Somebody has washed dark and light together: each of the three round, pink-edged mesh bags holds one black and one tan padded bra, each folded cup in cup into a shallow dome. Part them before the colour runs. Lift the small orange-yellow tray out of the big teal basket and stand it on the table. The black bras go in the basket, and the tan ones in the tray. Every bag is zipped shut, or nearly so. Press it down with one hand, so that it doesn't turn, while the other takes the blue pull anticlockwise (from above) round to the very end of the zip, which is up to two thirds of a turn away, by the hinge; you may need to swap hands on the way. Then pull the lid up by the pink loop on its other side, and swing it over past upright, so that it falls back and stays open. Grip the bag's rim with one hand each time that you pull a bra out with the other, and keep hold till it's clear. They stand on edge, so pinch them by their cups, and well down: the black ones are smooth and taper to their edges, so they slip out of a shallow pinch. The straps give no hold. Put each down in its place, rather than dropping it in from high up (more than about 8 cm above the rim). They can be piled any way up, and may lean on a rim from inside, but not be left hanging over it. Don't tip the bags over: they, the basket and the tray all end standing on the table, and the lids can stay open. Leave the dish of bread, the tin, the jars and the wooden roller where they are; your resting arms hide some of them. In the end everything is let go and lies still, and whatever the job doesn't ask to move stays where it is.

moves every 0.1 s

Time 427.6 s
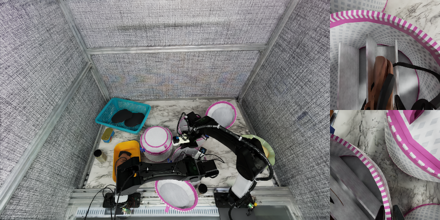C550 R520695341450585483468500595007 L536698317519586548587509451018

L501499502
hold
hold
hold
hold
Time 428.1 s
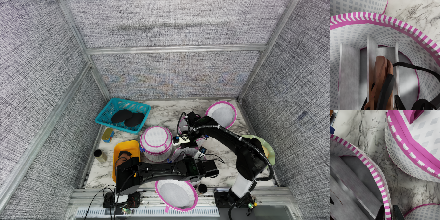C550 R520695341450585483468500595007 L536698318519585549587509451018

hold
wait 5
L496494498499500502490
L492487498499500504490
L492468498499500504490
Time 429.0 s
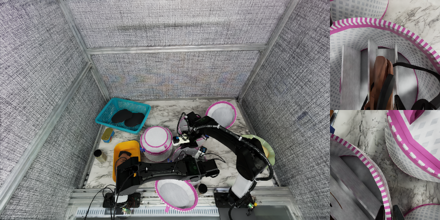C550 R520695341450585483468500595007 L536695318519585549587509451018

L491454499499499504490
L484441494500495502490
L476437488500492500490
R499501502 L471441482499486496490
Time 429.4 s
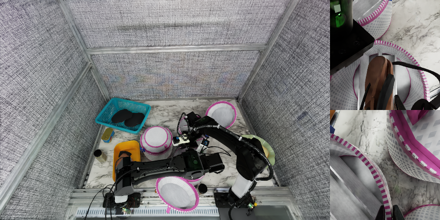C550 R520695341450585482467500594007 L536675318520583552590506456018

R499501502 L473442477499482493490
R499501502 L477447479492485490490
R499501502 L480453484486491489490
R499501502 L470456494483499488490
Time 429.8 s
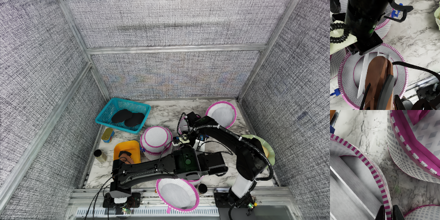C550 R520695341450585482466500594007 L532655313527581552594491466018

R499501502 L460452500482506486490
R499501503 L448449509485510483490
R499501502 L444446513489514481490
R499501502 L443461520494513485490
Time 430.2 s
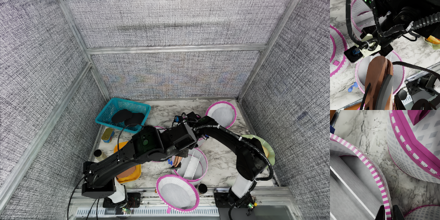C550 R520695341450585482466500594007 L512635320543578546590469469018

R499501502 L447478526496512490490
R499501503 L451502531496509498490
R499501503 L454515534496507503490
R499501502 L454524532495505505490
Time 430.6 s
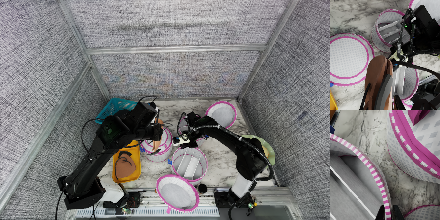C550 R520695341450585482466500594007 L488632334542577548591467474018

R499501502 L451526530495503504490
R499501502 L448528526494502503490
R499501502 L447528523494502501490
R499501502 L448531518495503497490
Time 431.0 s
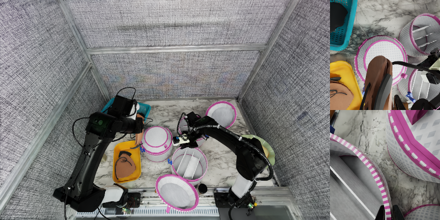C550 R520695341450585483467500594007 L464641344530583547595473488018

R499501502 L448534514495503494490
L454541505498505489490
R499500502 L462543500502506485490
R497498503502500502494 L475552489506507482490
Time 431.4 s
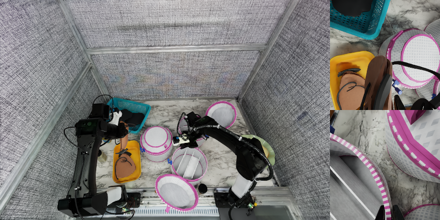C550 R520695341450585483467500595007 L441658343529586542595468501018

R495496505503500503494 L484553485510507480490
R493493507504500504522 L495557482514506480490
R491490509505500506522 L499557483517504481490
R490488510506499507517 L506554491515504485490
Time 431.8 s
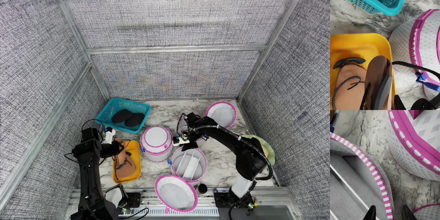C550 R520697340451585481470504595028 L434682332538580546589455507018

R488480513509498509500 L508549500513505489490
R489469512509497509500 L510538508512506492490
R492461510509496508500 L510533510510505492490
R493446512510496509500 L509517509509504493490
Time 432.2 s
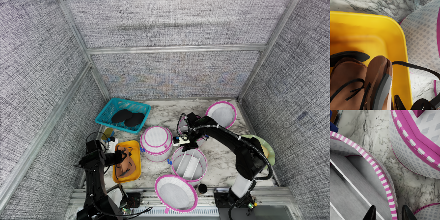C550 R521695340452585480471506595028 L435698329541578547587451505018

R493435516512496510500 L509506508508504493490
R492442516513496511500 L509498508508504493490
R491453514513496511500 L510497506506504492490
R491466509511495510500 L511498504505503492522
